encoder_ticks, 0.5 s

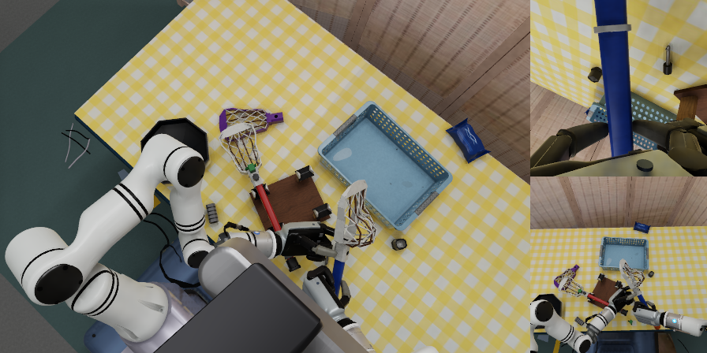R joints 88 -68 -53 -116 -90 77 -81, 309 -146 159, 71 -13 -69, -20 90 -38, 21, tips -10 79 127, -9 124 134, -15 89 80, -33 88 75, -52 93 72. L joints -86 -102 1 -104 26 71 270, 357 -102 201, 23 -84 50, 70 -21 -68, 38, tips -7 71 130, -5 132 138, 5 90 80, 22 91 75, 41 97 72. Camera 210 -18 1110, 17 16 -97, 67 -74 0
3048,1277,1450,725,1029,2929,1130,21,-10,79,127,-9,124,134,-15,89,80,-33,88,75,-52,93,72,1066,882,2059,868,2347,2860,5125,38,-7,71,130,-5,132,138,5,90,80,22,91,75,41,97,72

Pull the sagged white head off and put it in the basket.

3048,1277,1451,725,1030,2929,1130,0,-10,78,127,-9,124,134,-15,89,80,-33,88,75,-52,93,72,1057,884,2052,871,2338,2854,5129,0,-7,77,128,-5,125,136,5,90,80,22,91,75,41,97,72
